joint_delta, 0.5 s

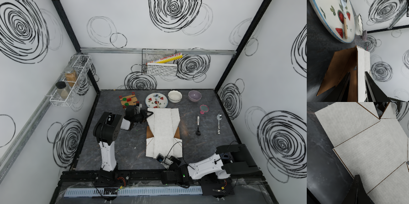R joints 94 92 31 -8 49 25, 105 -26 28, 73 30 -62, 65 -59 48, 0. L joints -14 114 47 43 46 -63, 406 74 83, 44 -85 -28, -1 -32 95, 34. Camera -138 82 884, 64 -3 -77, -2 -100 2

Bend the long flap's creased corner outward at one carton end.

R494489492504482493500 L501505499516494488477
